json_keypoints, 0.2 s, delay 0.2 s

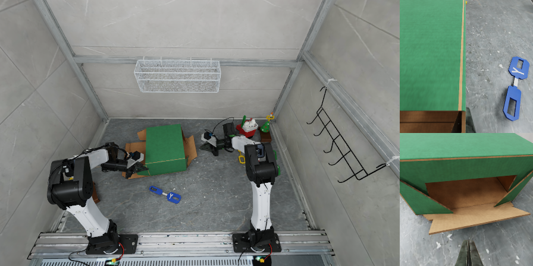R 445 -77 77, 10 89 -44, 99 -8 6, 0. L 313 207 83, 12 -87 -49, -99 -15 2, 2. Camera -124 -42 876, 65 -2 -76, -1 -100 2
{"right": {"points": [433.1, -184.5, 129.3, 435.0, -76.4, 76.2, 454.9, -78.0, 77.4]}, "left": {"points": [298.5, 310.7, 141.3, 301.8, 205.1, 83.2, 324.0, 208.4, 82.9]}}

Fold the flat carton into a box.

{"right": {"points": [423.1, -179.1, 87.0, 417.6, -69.0, 38.6, 437.6, -69.8, 38.7]}, "left": {"points": [299.9, 309.1, 136.2, 303.0, 206.2, 73.7, 322.8, 208.9, 73.3]}}
